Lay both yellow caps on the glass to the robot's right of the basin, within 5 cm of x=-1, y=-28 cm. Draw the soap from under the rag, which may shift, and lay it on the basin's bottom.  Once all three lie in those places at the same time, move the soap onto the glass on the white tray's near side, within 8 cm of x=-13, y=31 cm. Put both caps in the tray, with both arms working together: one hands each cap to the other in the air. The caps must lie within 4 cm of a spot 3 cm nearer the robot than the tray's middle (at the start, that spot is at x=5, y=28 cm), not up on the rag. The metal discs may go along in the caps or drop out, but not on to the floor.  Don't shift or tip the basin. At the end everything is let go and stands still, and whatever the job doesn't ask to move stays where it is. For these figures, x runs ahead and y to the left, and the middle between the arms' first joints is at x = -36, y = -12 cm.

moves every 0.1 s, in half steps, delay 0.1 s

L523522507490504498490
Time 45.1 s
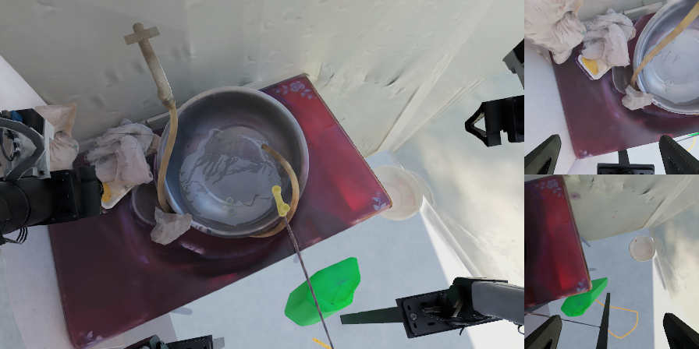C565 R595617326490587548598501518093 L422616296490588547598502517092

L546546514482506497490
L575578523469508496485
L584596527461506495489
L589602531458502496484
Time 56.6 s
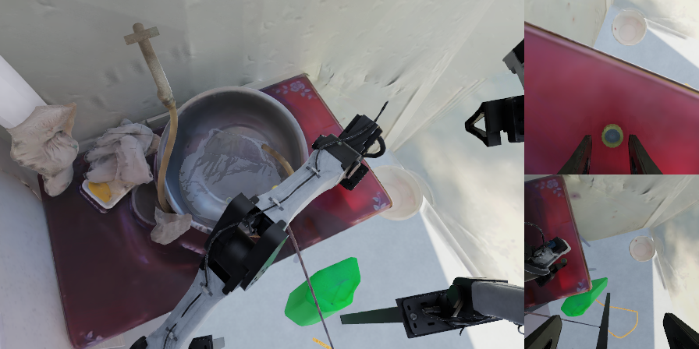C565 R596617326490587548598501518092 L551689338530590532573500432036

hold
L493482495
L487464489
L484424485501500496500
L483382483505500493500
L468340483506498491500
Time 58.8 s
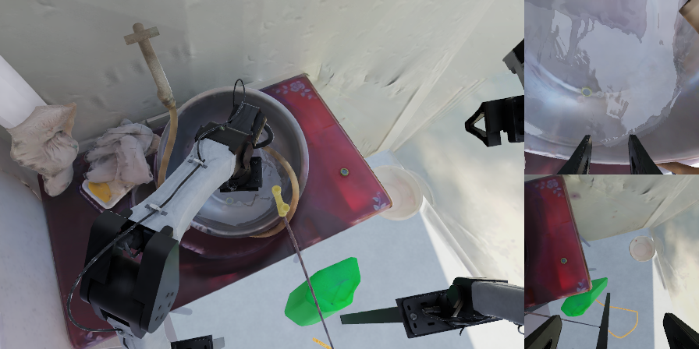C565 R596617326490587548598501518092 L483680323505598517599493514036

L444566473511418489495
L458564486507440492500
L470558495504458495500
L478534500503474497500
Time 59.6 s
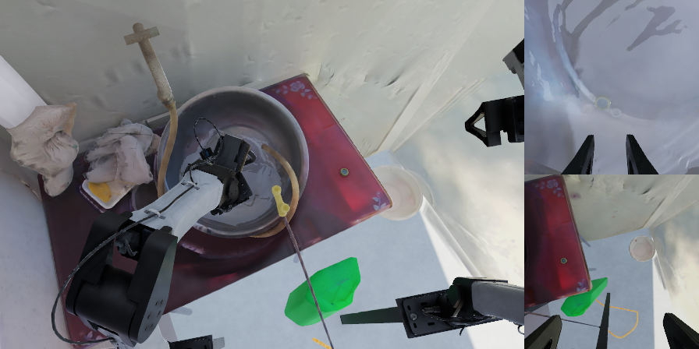C565 R596617326490587548598501518092 L476693322503597525587485546031

L485512490497492501500
L488510491499494502500
L493504495
hold
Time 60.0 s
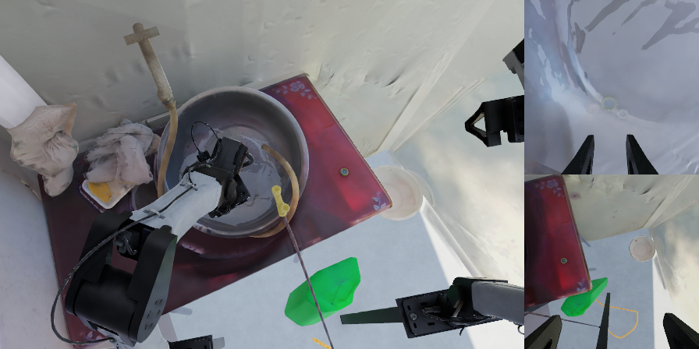C565 R596617326490587548598501518092 L475694320502597524586487549031

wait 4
L500496500
L502496501
L502496501
L501496503
L501496503
L501510509
L502526518
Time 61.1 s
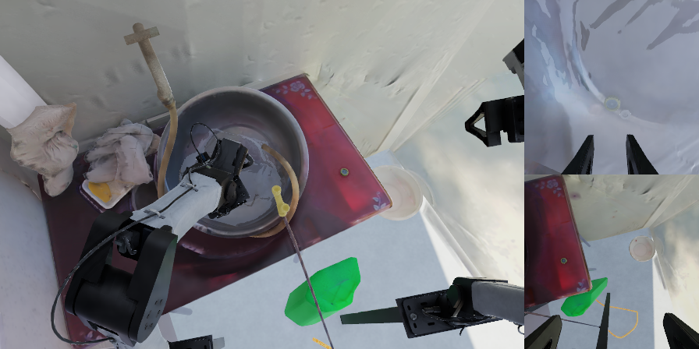C565 R596617326490587548598501518092 L475695321502597525586486549031

L499544519
L496562516495500502500
L496560509493502502500
L497550507493502502500
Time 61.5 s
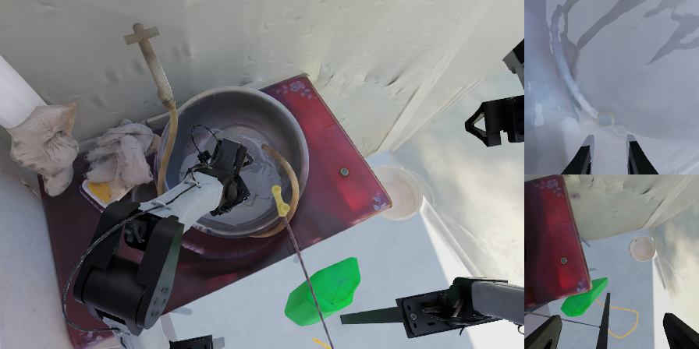C565 R596617326490587548598501518092 L475701324502597526585485550031

L500536504
L500530504
L502520505
L503516503
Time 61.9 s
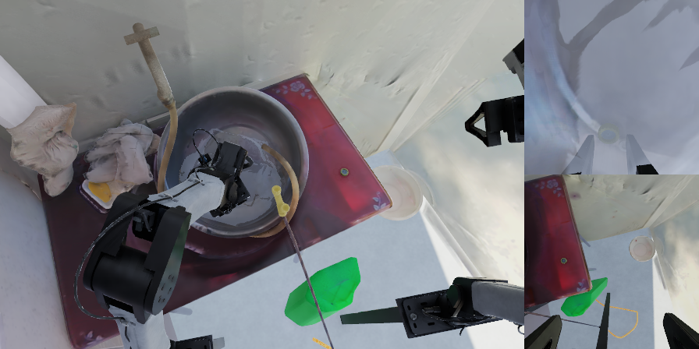C565 R596617326490587548598501518092 L474704324501597525585486551031

L503514503
L503514503
L503514503
L503514503
L503510503498504499495
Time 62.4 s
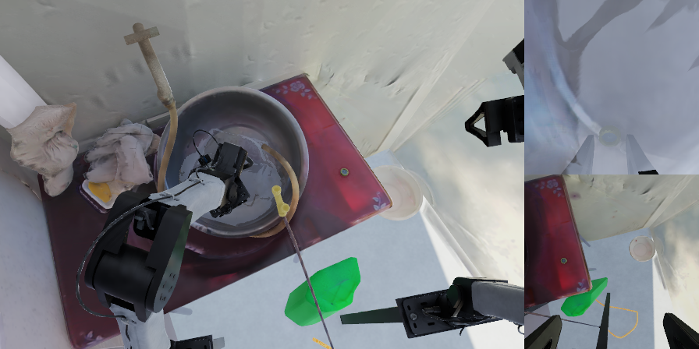C565 R596617326490587548598501518092 L474706324501597524585487551031

L505500509501504498495
L504498506501502498494
L505498504501502498494
L504498501501500498494
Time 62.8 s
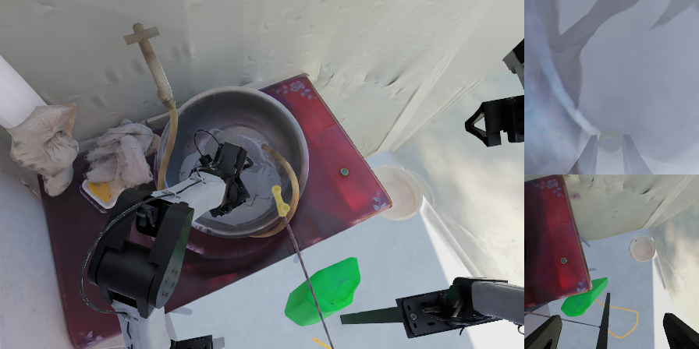C565 R596617326490587548598501518092 L474706325501597524586487550022

L504500501501500498494
L502500501500500500494
L502500501500500500494
L502500501500500500495
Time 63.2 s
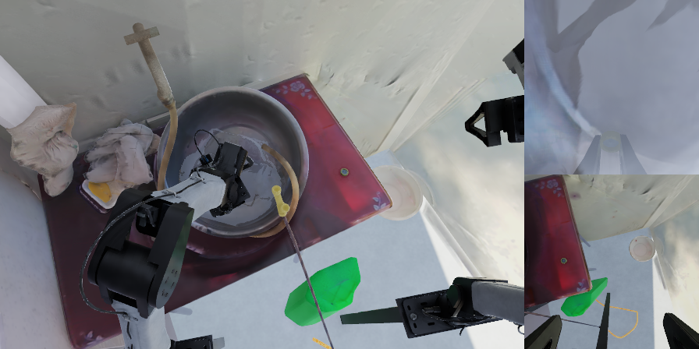C565 R596617326490587548598501518092 L474706325501597524586487550019

L503500499500500500507
hold
hold
hold
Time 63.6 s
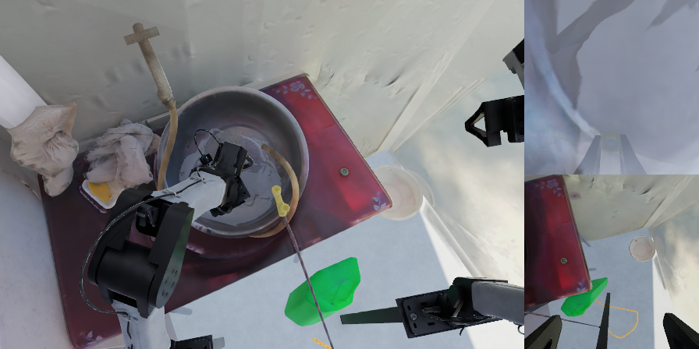C565 R596617326490587548598501518092 L474706325501597524586487550019

hold
L500482494
L500464489
L502426484500506500500
L507388488502512501500
L527362508506532500500
L543358521506550500500
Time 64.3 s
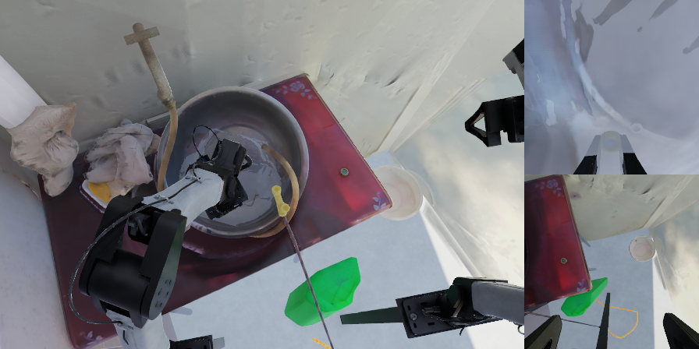C565 R596617326490587548598501518092 L474695321500598518588492547019

L555370524500568504500
L558382521498580506500
L561390526495588507500
L560406522490590509500
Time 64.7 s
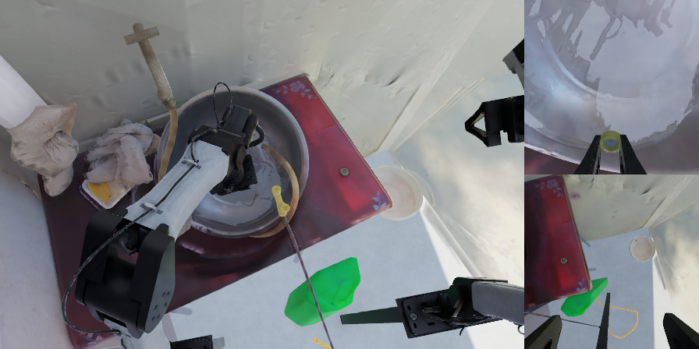C565 R596617326490587548598501518092 L483674326503599515599495514019

L562420518489590511500
L566422518493590508500
L588432517506582502500
L607446518515572495500
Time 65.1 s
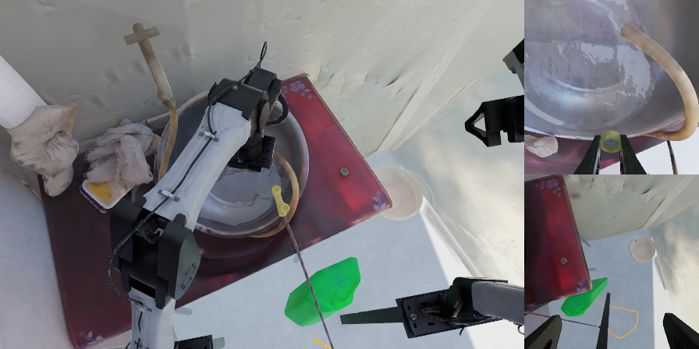C565 R596617326490587548598501518092 L494660330503600509596500472019

L629464510523558490500
L642478506527548485500
L648496507531538482500
L649508505529532481500
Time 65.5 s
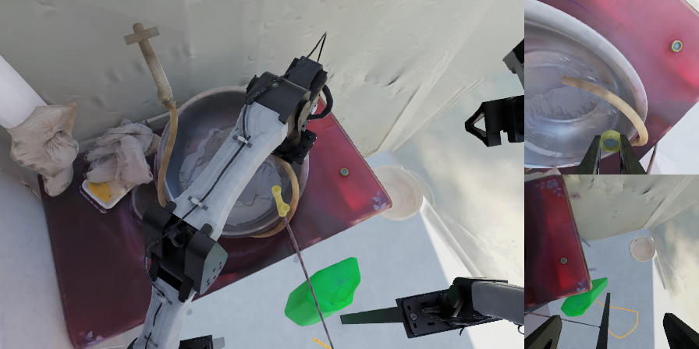C565 R596617326490587548598501518092 L518654334517595525584499446019

L638536499520528487500
L628568492512524492500
L602594487503520499500
L582602478496518505500
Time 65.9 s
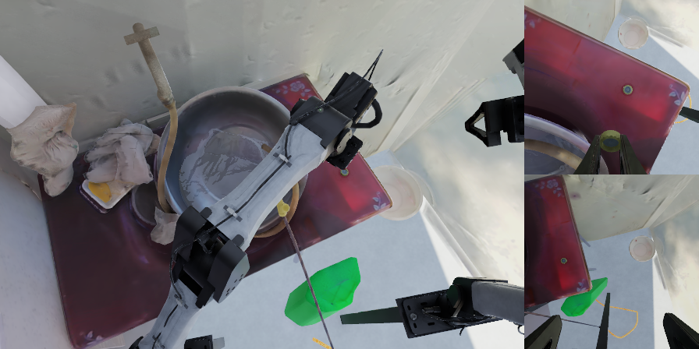C565 R596617326490587548598501518092 L543660336531589535576499435019

L548600472489514511500
L529596471488510515500
L514576480489506513500
L510560487489504511500
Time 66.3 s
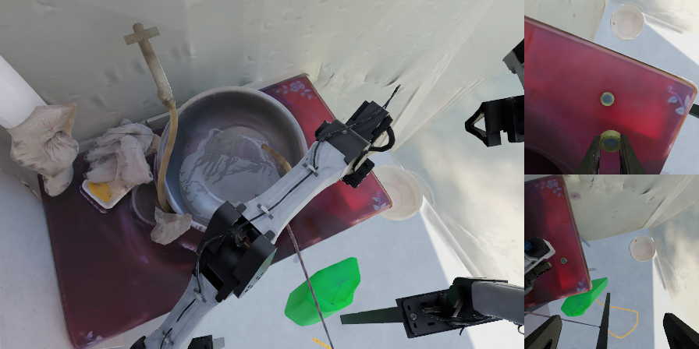C565 R596617326490587548598501518092 L548677332526593527572500431019

L504550491493504508500
L503546493495504507500
L501540492496504505500
L499544491496502505500
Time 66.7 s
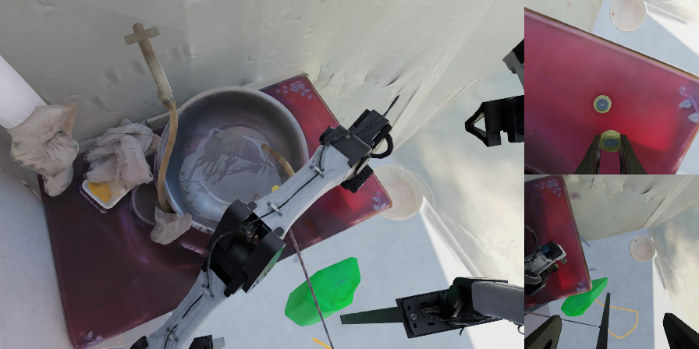C565 R596617326490587548598501518092 L549683332524594525572500430019

L498542488496502505500
L495542485495502507500
L493536484495502507517
L493532484495502507517
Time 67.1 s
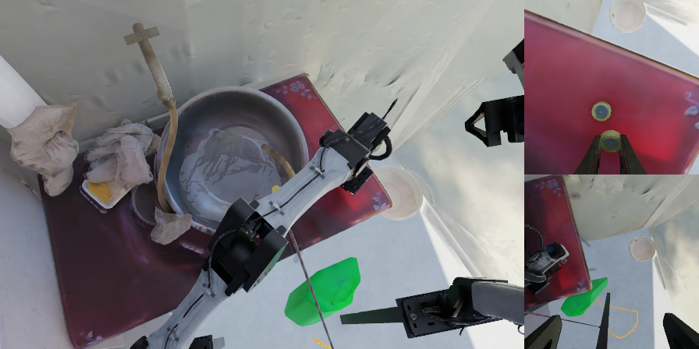C565 R596617326490587548598501518092 L550685332525593525572500430026

L493526484495502507510
L495524485496502505500
L495522485496502505500
L493522484495502507500
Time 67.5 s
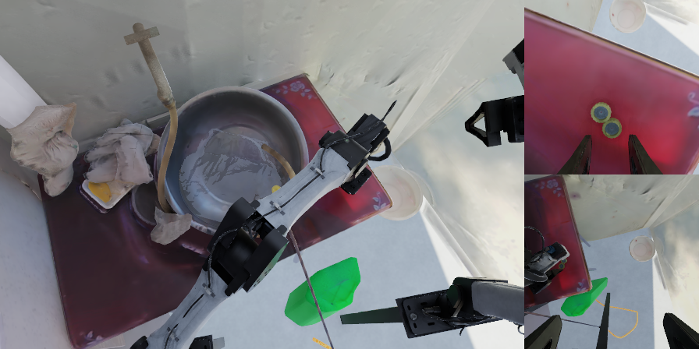C565 R596617326490587548598501518092 L549687332524594525572500430036

L496512488
L497508490
L497508492
L496508494
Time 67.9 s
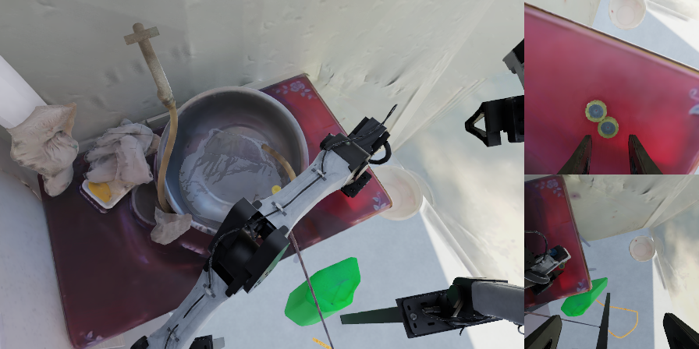C565 R596617326490587548598501518092 L550688331524594524571500430036

L497506497
L496506499
hold
hold
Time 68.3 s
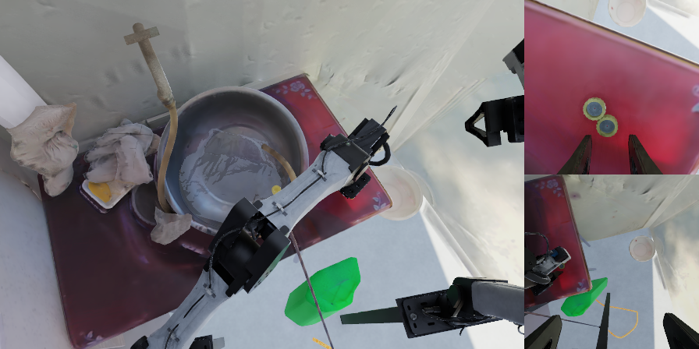C565 R596617326490587548598501518092 L549689330523595523571500430036

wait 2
L497482497
L491464494
L489424500505498493513
L489382511514498486513
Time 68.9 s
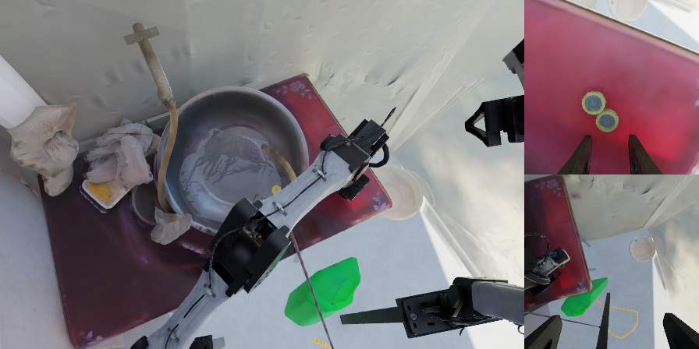C565 R596617326490587548598501518092 L547689328520596520571500430042

L480334522521494478516
L472294532527492474510
L436294531521486480505
L402318524511480487500
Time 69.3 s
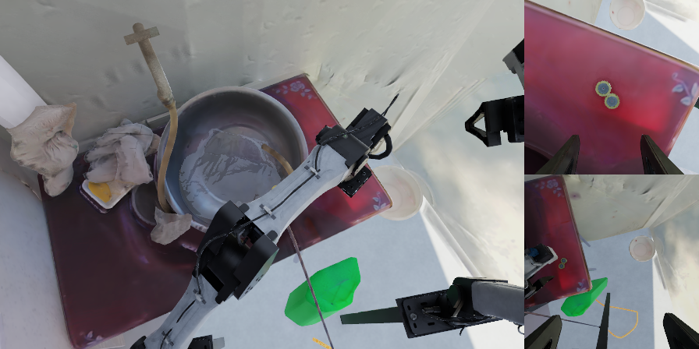C565 R596617326490587548598501518092 L543671329524594525573500431058

L375352513501476496500
L360368505497474501500
L352386493491472505500
L351398491489470506500
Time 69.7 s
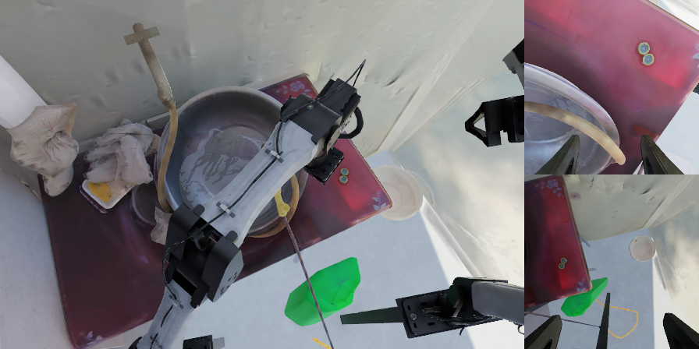C565 R596617326490587548598501518092 L519659327512598517581500441058

L351412484492466503500
L354422483497462503500
L357440465511450500500
L363460455523440496500
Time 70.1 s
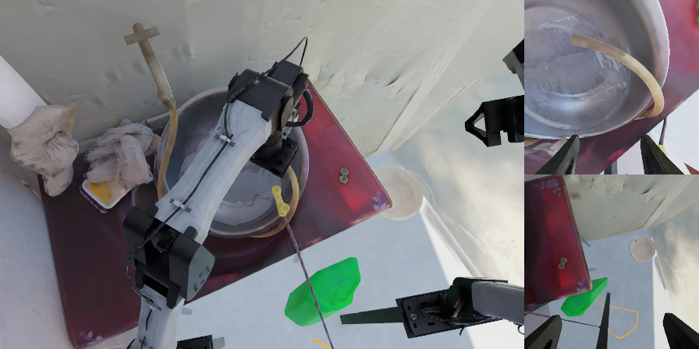C565 R596617326490587548598501518092 L494654323504600508590500457058

L368472448537430493500
L366476447545422494500
L364486446549422496500
L360496447551424496500
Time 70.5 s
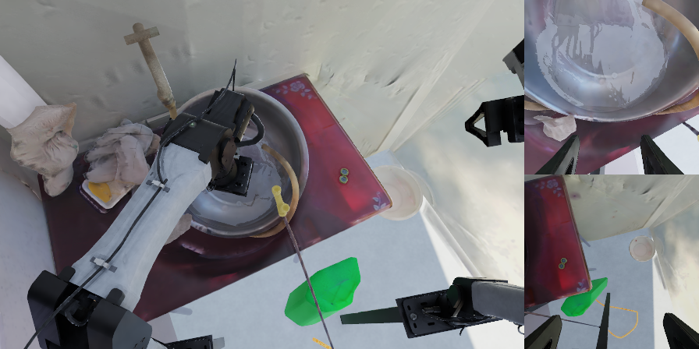C565 R596617326490587548598501518092 L474655314501596528599502489058

L355512447555438498495
L352524446559452502495
L350532445559466508494
L352538446555476513494
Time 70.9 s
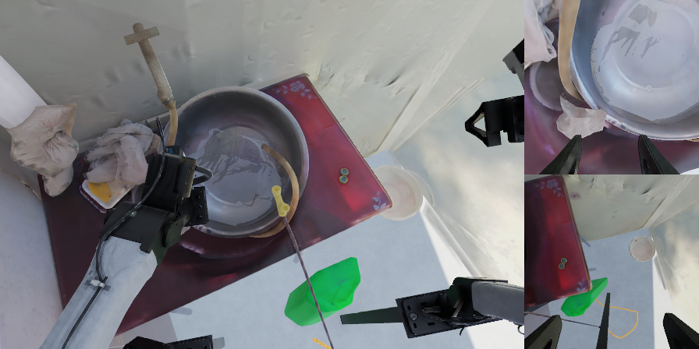C565 R596617326490587548598501518092 L451661305492583556598497517052

L353532457545480516494
L361528466533484515500
L369518483523486511500
L375514489518488509500
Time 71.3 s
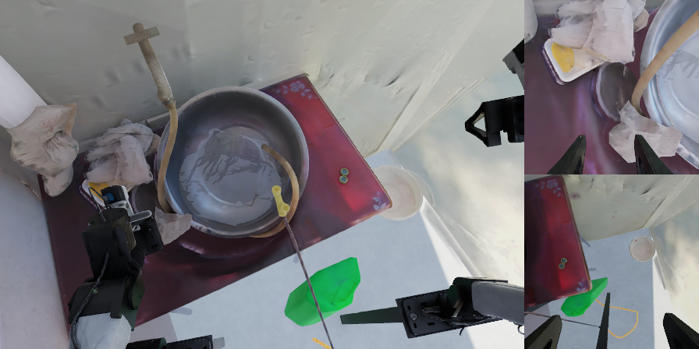C565 R596617326490587548598501518092 L423668298474568568593499536046

L396510506514492508500
L417512519513496505500
L450516540509500504500
L469514552506502502500
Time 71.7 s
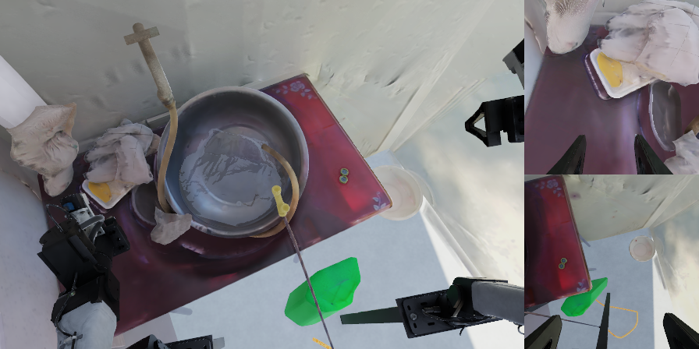C565 R596617326490587548598501518092 L407673301467563570590500543046

L482508555
L482490562509502504500
L483466554515500506500
L483460536515498506500
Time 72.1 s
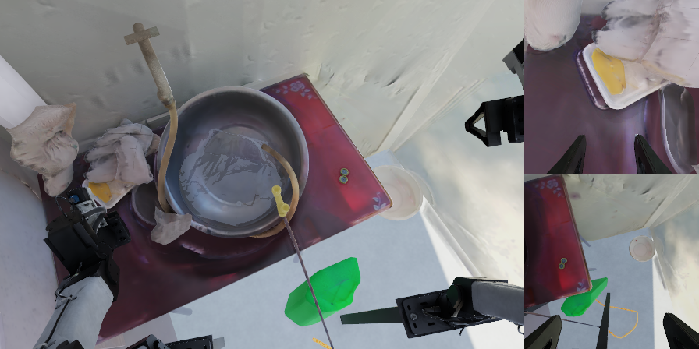C565 R596617326490587548598501518092 L406680306470566568591500541046

L486458525513498505500
L486456525513498505500
L486458525513498505500
L487458523513498505500
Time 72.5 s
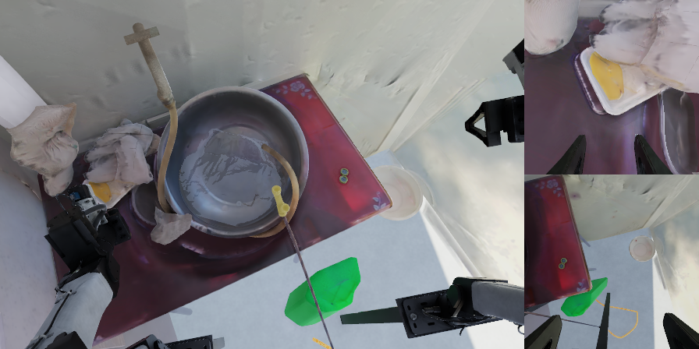C565 R596617326490587548598501518092 L405679307469565569591500541046

L491466518511498504500
L494476510508498501500
L495482507506498502500
L496486505
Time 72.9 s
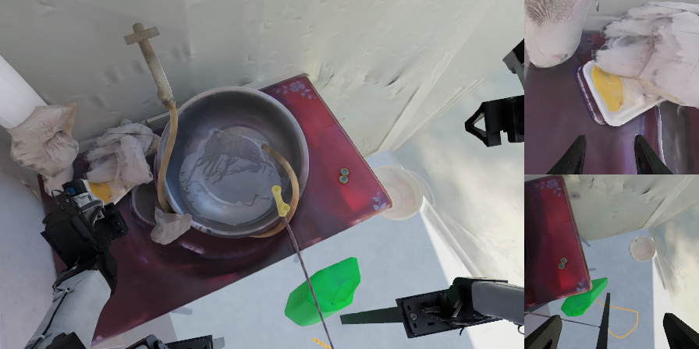C565 R596617326490587548598501518092 L404676309468563571591499541046

L499490502
L499494502
hold
hold
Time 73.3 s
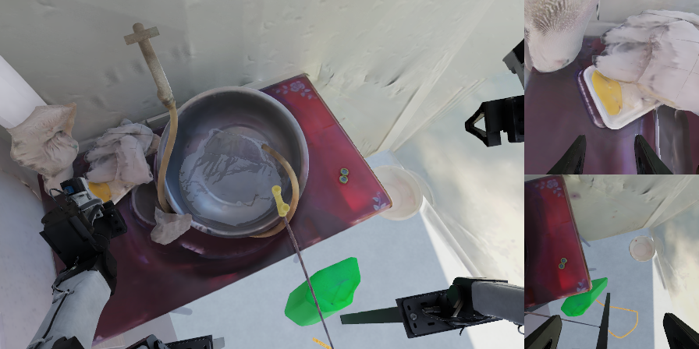C565 R596617326490587548598501518092 L404675310468562572591499542046

hold
hold
hold
L501502509500488500500
L502502516500474500500
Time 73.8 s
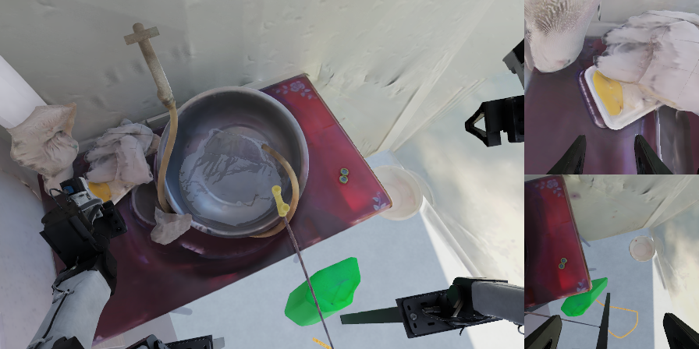C565 R596617326490587548598501518092 L404674310467561572591500542046

L501506524499456497495
L493514523497442497495
L486520520497434497495
L481522514496428499500
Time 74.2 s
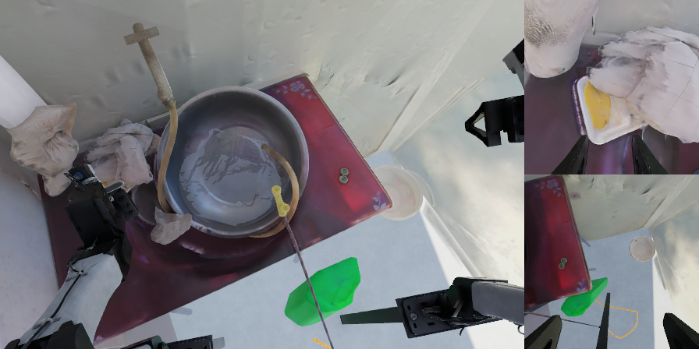C565 R596617326490587548598501518092 L407673318454560565581499558041

L476526506496438499500
L471526502499448502500
L468530494497464501500
L472538493496478500500
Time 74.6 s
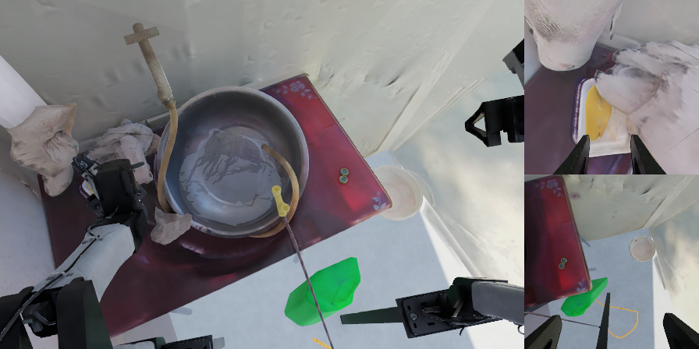C565 R596617326490587548598501518092 L405675322439560552564498576040

L477540493493488502500
L481538495493494502500
L484530492493496502500
L485524488492496499500
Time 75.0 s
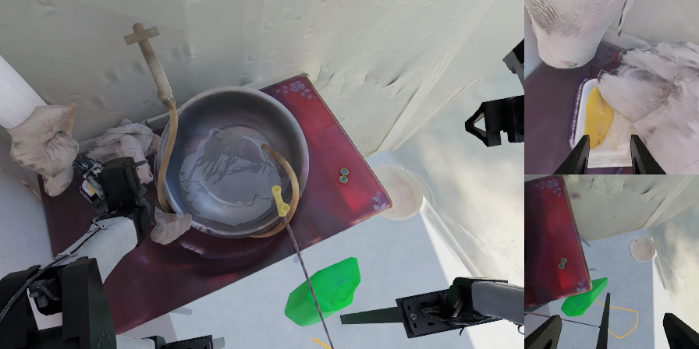C565 R596617326490587548598501518092 L404678323438559551562498578040

L486522486491496501500
L488522487491496501500
L490522487491496501500
L490522487491496501500
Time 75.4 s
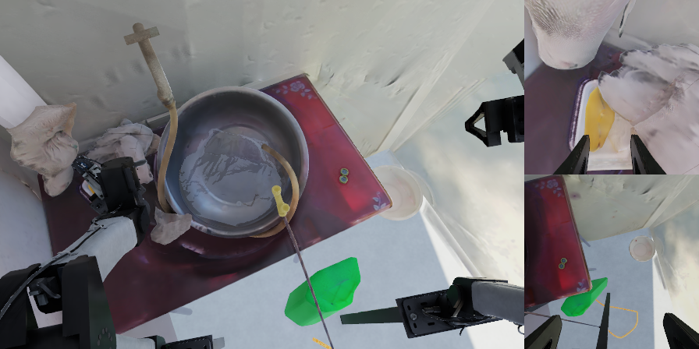C565 R596617326490587548598501518092 L403678323438560551562498579040

L492518488492498499500
L493510491
L496506494
L501504498
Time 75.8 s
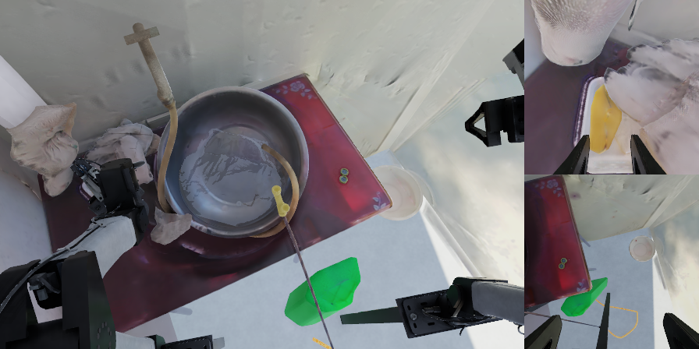C565 R596617326490587548598501518092 L402680321437561548561500580040

L503504499
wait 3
L499506502
L495510502
L490514505
